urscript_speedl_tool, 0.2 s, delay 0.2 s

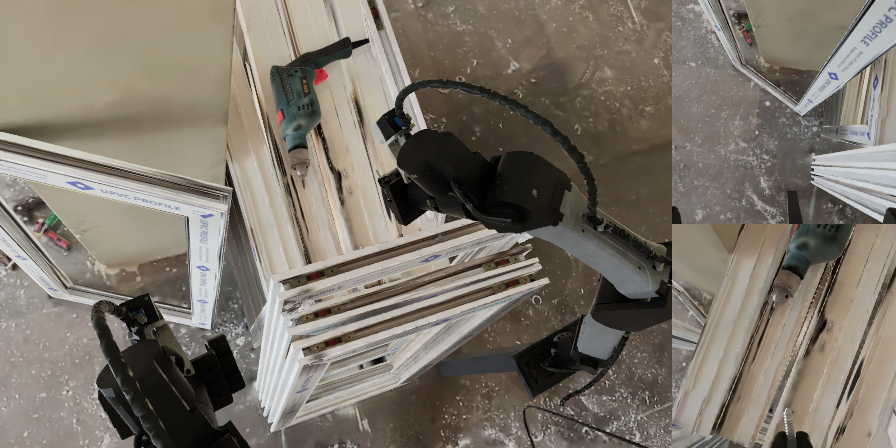R 235 751 297, -33 86 40, 80 3 60, 6. L -52 691 31, -22 86 45, 90 -1 44, 93. Camera 1612, 20 94 28, 98 -21 0

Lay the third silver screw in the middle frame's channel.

speedl(in_tool([-0.010, -0.051, -0.085, 0.20, 0.06, -0.37]), a=5) # right
rq_move(248) # right
speedl(in_tool([0.000, 0.000, 0.000, 0.00, 0.00, 0.00]), a=5) # left
rq_move(0) # left
